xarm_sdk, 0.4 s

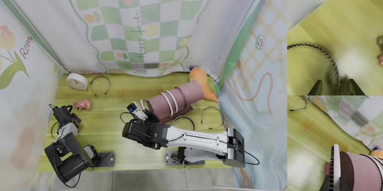R 186 -35 207, 84 7 -53, 37 -79 48, 15. L 208 398 23, 38 43 -82, 73 -68 -1, 41. Camera -111 -38 954, 46 1 -89, -2 -100 -2
right.set_servo_cartesian([186.5, -34.7, 207.1, 137.8, -43.9, 57.2])
right.set_gripper_position(134)
left.set_servo_cartesian([207.7, 397.8, 23.4, -179.1, -35.0, 46.7])
left.set_gripper_position(382)

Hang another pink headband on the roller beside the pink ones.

right.set_servo_cartesian([196.6, -50.3, 237.0, 142.4, -46.8, 53.6])
right.set_gripper_position(0)
left.set_servo_cartesian([212.6, 397.1, 12.0, -179.5, -33.7, 45.4])
left.set_gripper_position(386)
